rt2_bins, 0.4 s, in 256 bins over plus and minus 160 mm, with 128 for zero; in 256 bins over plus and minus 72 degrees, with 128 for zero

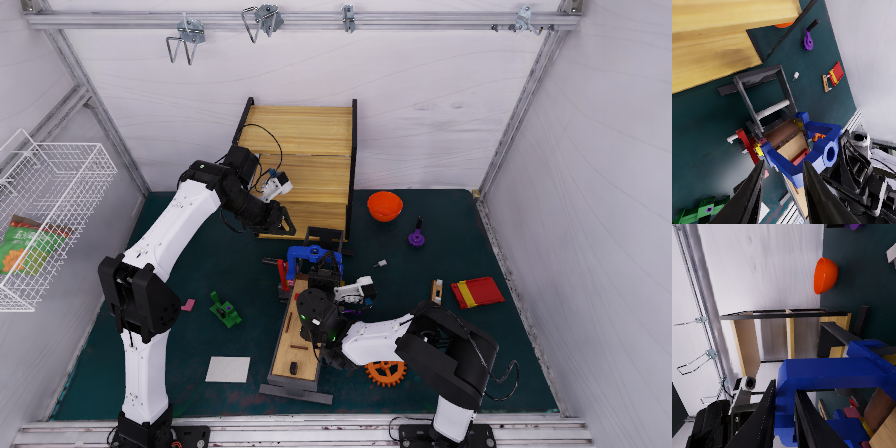R 341 -54 199, 99 -15 -1, 0 6 -100, 19. L 406 50 224, 8 -62 -78, -48 -71 51, 39. Camera -139 -67 873, 66 0 -75, -1 -100 0

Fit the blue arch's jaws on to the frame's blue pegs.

0 129 131 128 125 128 128 255 128 128 128 128 128 128 145
